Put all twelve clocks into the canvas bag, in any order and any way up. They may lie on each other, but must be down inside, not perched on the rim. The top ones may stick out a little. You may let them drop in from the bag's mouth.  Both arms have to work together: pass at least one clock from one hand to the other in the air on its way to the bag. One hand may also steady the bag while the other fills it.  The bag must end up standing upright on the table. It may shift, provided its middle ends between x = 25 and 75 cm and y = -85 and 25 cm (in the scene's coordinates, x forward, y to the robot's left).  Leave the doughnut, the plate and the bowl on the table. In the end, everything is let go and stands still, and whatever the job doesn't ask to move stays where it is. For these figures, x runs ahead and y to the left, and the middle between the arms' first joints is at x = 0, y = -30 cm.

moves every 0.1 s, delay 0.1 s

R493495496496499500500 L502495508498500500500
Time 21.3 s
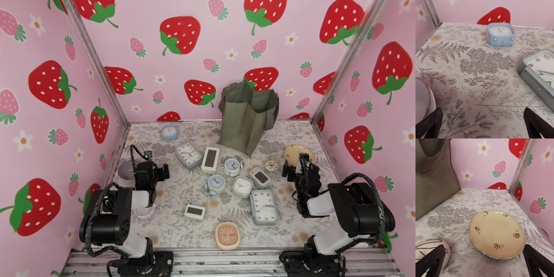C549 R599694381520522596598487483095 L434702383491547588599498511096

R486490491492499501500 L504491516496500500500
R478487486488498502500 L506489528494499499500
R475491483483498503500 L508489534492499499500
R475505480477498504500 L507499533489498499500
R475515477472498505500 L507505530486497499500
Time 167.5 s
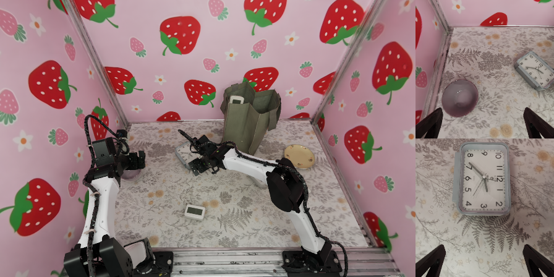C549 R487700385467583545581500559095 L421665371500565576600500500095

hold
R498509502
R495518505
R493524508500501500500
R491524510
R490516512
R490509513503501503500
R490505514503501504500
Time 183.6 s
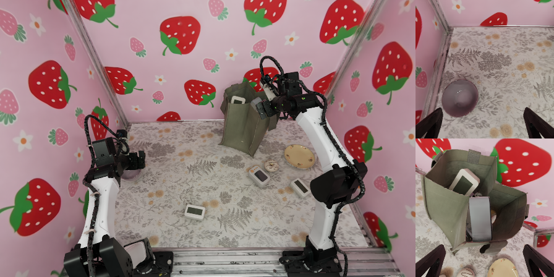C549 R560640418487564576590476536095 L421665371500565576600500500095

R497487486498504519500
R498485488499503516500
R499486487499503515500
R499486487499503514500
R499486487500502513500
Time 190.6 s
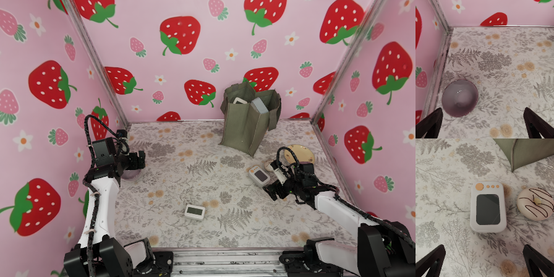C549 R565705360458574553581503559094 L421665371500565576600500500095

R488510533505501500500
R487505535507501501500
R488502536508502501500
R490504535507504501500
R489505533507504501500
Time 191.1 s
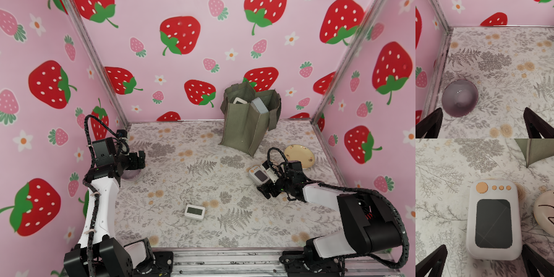C549 R560714367457575551579504561091 L421665371500565576600500500095

R489506532507504501500
R490506531506504500500
R491505530506504500500
R494499526506504500500
R498496520506504501500
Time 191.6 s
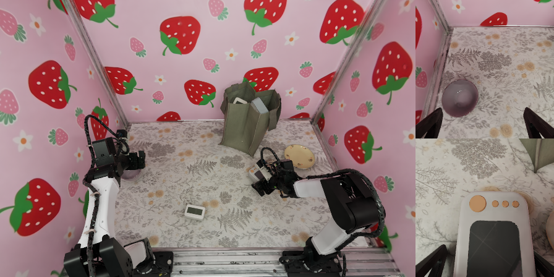C549 R556719373457574552579502561091 L421665371500565576600500500095

R500495515504504501460
R500496513503504500460
R501497511502503500460
R501498511502503500460
R501498510502503500460
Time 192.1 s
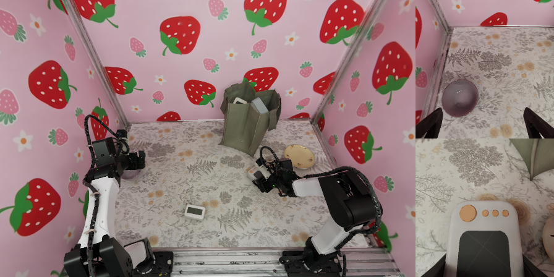C549 R556718375457572554580502560062 L421665371500565576600500500095

R501498507502502500460
R500498504
R500498503
R499498502
R499498501
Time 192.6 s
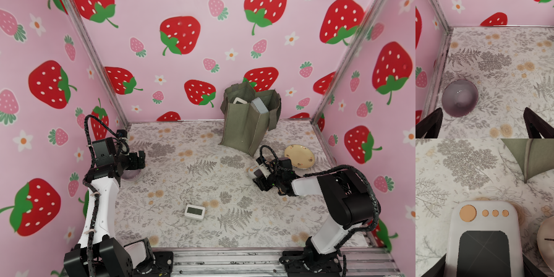C549 R557718376459572556581501559062 L421665371500565576600500500095

R499487501
R500477501
R503455502503501501490
R506438502505502502490
R511428503506504504490
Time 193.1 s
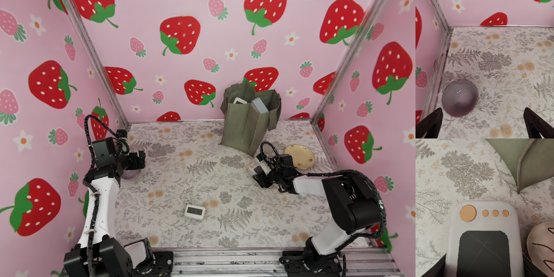C549 R556707379458568560581499559062 L421665371500565576600500500095

R514429503506505505490
R519435504505507506490
R518438504506506507490
R517438508507506508490
R516435513509506510490
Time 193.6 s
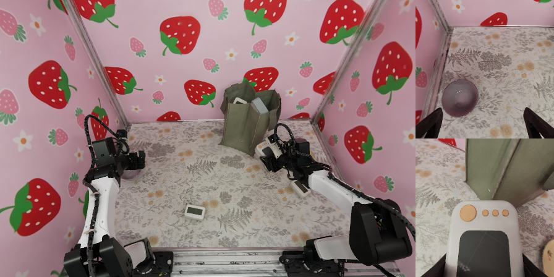C549 R563678385460555574587496550062 L421665371500565576600500500095

R516432519511506511490
R516432523512506511490
R515433528512506511490
R514436534512506512490
R513445541509506512490
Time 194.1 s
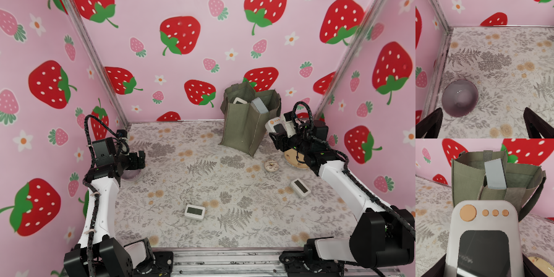C549 R570649399464535586592500539062 L421665371500565576600500500095

R513450545508506512490
R510458542507505510490
R507464536506504509490
R506472532505503507490
R506477531503504506490
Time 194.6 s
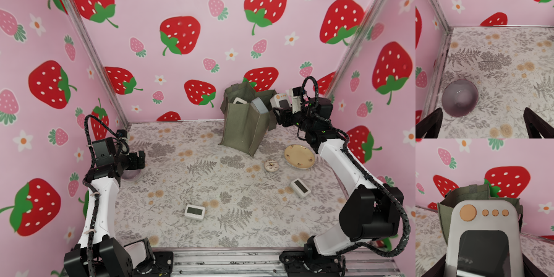C549 R573637414466526590594507534062 L421665371500565576600500500095

R506481533502504506490
R506484533501505506490
R506490534500505505490
R506496534498505505490
R504502534497505505490
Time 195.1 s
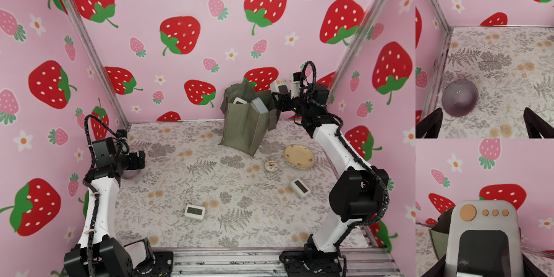C549 R573631429468520592594512530062 L421665371500565576600500500095

R503506534496505505490
R502511533497505505490
R502514532497506505490
R500520529498505505490
R497521527500505505490
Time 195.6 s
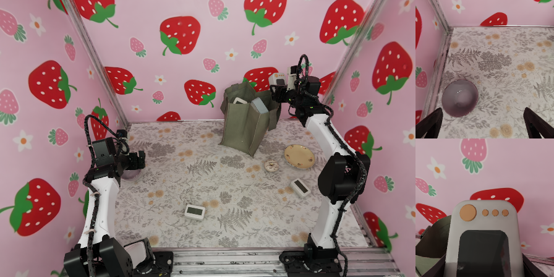C549 R574635443472521594595519524062 L421665371500565576600500500095

R497521522502505505490
R498518519505505505490
R500505512506504504490
R501499507506503502490
R502498503504502501490
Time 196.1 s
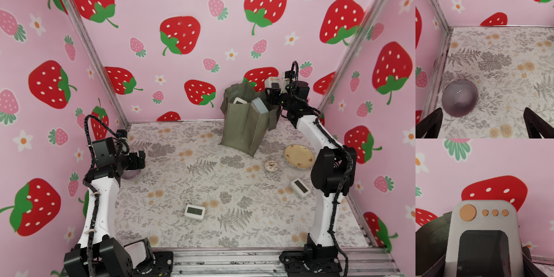C549 R573643450475519595595524521062 L421665371500565576600500500095

R501500502503501500490
R501504501501501500534
R501505501500501500534
R500506500500501500529
R500506500
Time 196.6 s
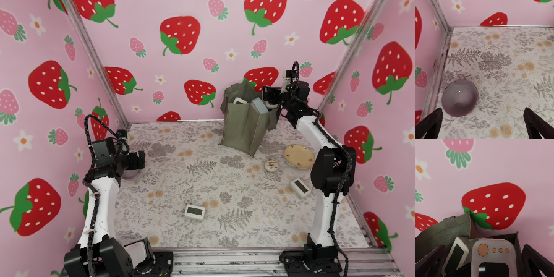C549 R573642450476516596595523520095 L421665371500565576600500500095

R500506500
hold
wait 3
R496494492498500499500
R491488485496499498500
R486479474494499496500
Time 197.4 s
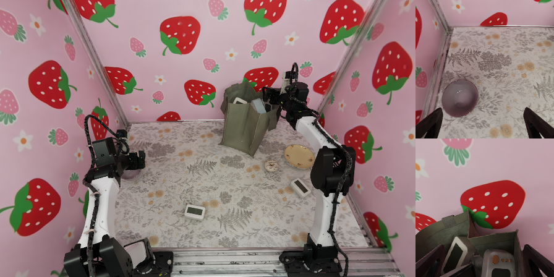C549 R572644450476518595595523519095 L421665371500565576600500500095

R483466464494498495500
R484459460494498493500
R487461460493497491500
R489474462489496488500
R489488463485496486500
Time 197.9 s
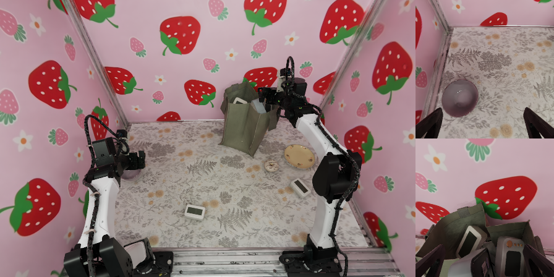C549 R564636440474528592596520521095 L421665371500565576600500500095

R489497461482495484500
R490500461482494484500
R494501466485494486500
R497505471487495488500
R499511475487495489500
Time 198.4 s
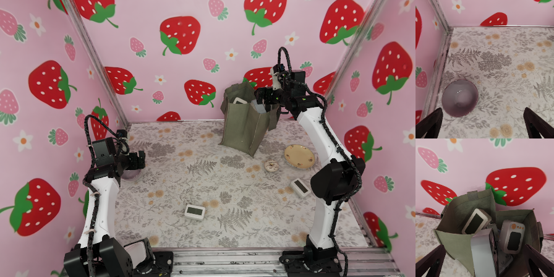C549 R559633430474546585596510524095 L421665371500565576600500500095

R499511477488496490500
R498508481490496491500
R498510484491496492500
R499511486492496492500
R500511486492496493500
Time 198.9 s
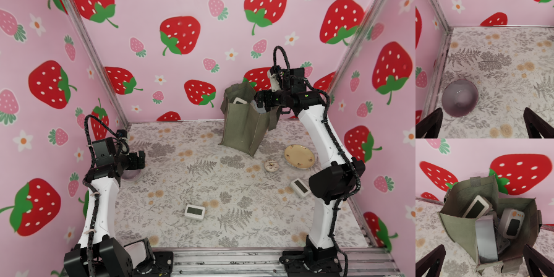C549 R558635424475556579596504527095 L421665371500565576600500500095

R500509486493496493500
R500506489494497494500
R500504491496497496500
R500504494497498497500
R501504495497498497500
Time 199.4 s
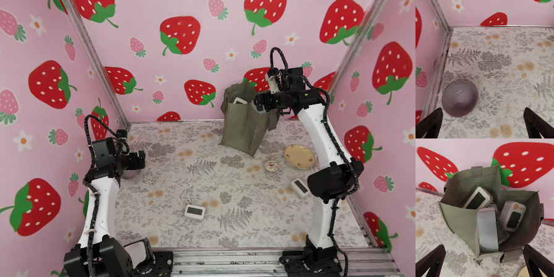C549 R558636422476561576596502529095 L421665371500565576600500500095

R501503495498498498500
R500502496498498498500
R500501497
R500500497
hold
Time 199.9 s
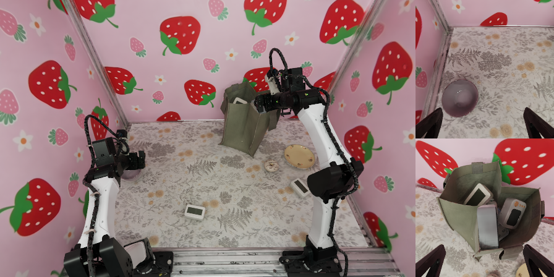C549 R558637421476563574595500530095 L421665371500565576600500500095

hold
hold
hold
R496503492
R491509484501499500500
R487512475502498500500
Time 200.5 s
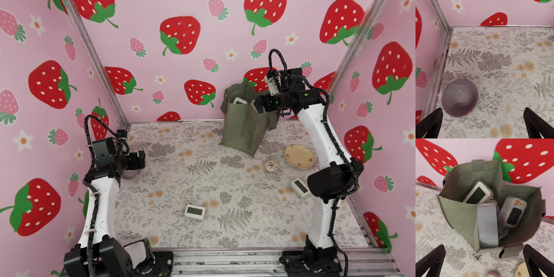C549 R557642419476566571595501531095 L421665371500565576600500500095

R484501472506498502500
R484490474511498503500
R485488477512498504500
R485493478512498504500
R485497479512498505500
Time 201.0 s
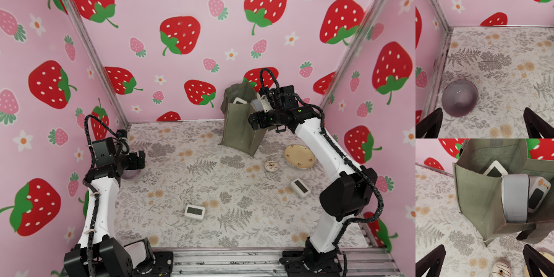C549 R550650406472566569592500538095 L421665371500565576600500500095

R485500479513497505500
R485498479514497506500
R484496479515496507500
R483495480516495507500
R483495480516493507500
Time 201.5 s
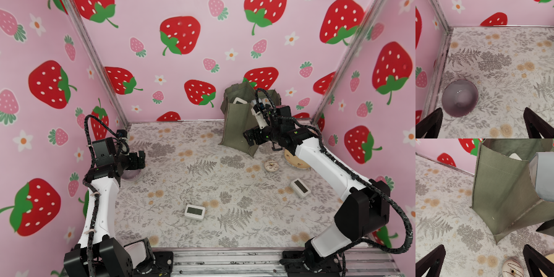C549 R544658394465560572589499545095 L421665371500565576600500500095

R482496480516492507500
R482497479515490507500
R480497477514489507500
R479497476513488507500
R479498475512487507500
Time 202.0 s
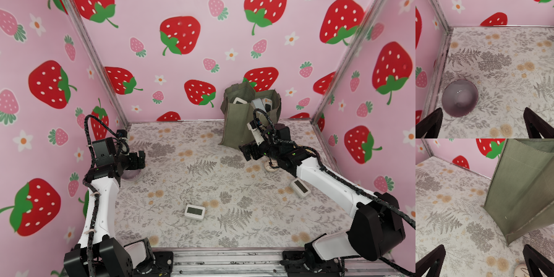C549 R538665385455552573584497554095 L421665371500565576600500500095

R479499474511486506500
R479500473510486506500
R479501472509486505500
R479502471507486505500
R480503471506487504500
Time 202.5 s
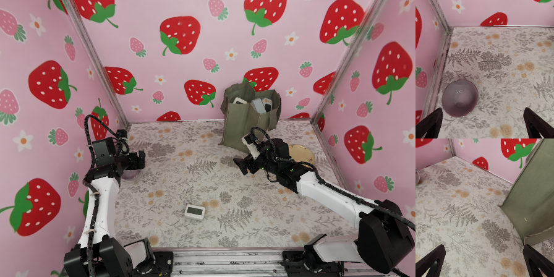C549 R531671374442547567574496567095 L421665371500565576600500500095

R481504470505487504500
R482506470504487503500
R482507470503487503500
R482507470503487502500
R482508469502487502500
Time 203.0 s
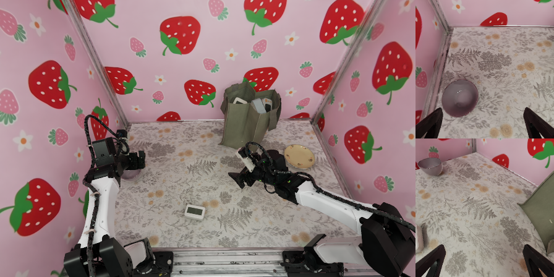C549 R524677363433548557563496578095 L421665371500565576600500500095

R483509468501487501500
R483509468501487501500
R484511468500487501500
R484512468500488500500
R484512469500488500500
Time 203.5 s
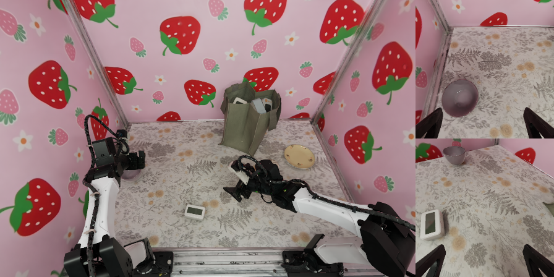C549 R517684351426551544550497587095 L421665371500565576600500500095

R483513469499488500500
R484516470498488499500
R485519470498489498500
R485521469497489498500
R485521470497489498500
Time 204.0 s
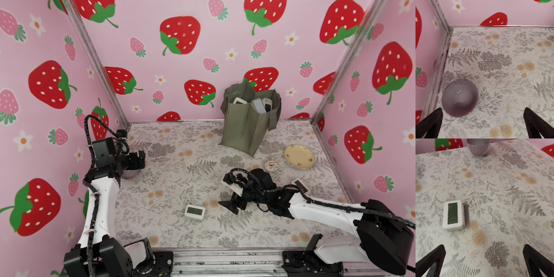C549 R510690339423556531536498593095 L421665371500565576600500500095

R490514479498492499500
R491513482499493500500
R492511483499494500500
R491513482499494500500
R493511485499495500500
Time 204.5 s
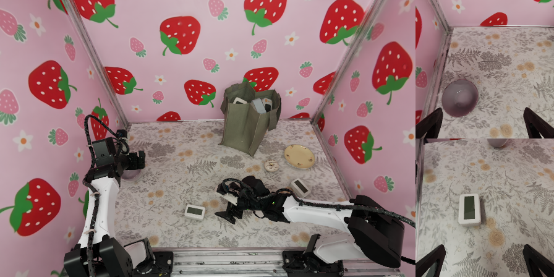C549 R506695332423559523527499596095 L421665371500565576600500500095

R495509488499496501500
R496507491499497501500
R496508491499497501500
R495508491499496501500
R495507491499496501500
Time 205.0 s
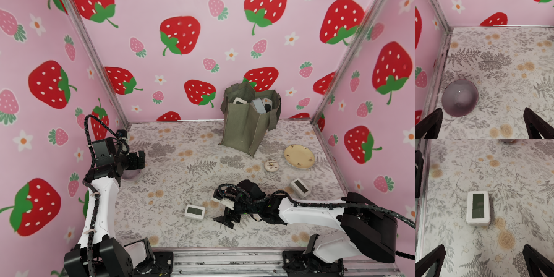C549 R504698330423560519524500597095 L421665371500565576600500500095

R495507491499496501500
R496504492500497502500
R497501494500498502500
R498499496
R500500497
